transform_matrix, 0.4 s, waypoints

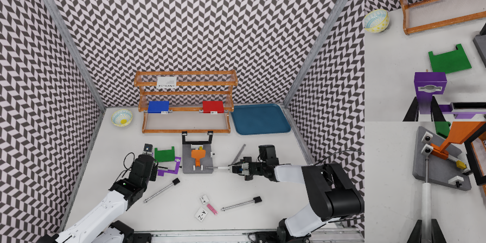R 297 -153 34, 32 76 -56, 87 -1 49, 14. L 288 232 117, 78 3 -62, -11 -98 -18, 16. Camera -104 64 875, 64 1 -77, -1 -100 -2
right matrix: -0.364 0.873 0.324 0.297 0.650 -0.011 0.760 -0.153 0.667 0.487 -0.563 0.034; gripper: 0.014
left matrix: 0.613 -0.105 0.783 0.288 -0.209 -0.977 0.032 0.232 0.762 -0.183 -0.621 0.117; gripper: 0.016

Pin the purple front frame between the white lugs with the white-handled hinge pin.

right matrix: -0.365 0.873 0.324 0.297 0.647 -0.013 0.763 -0.153 0.670 0.488 -0.560 0.034; gripper: 0.000
left matrix: 0.398 -0.009 0.917 0.299 -0.123 -0.991 0.043 0.170 0.909 -0.130 -0.396 0.157; gripper: 0.000
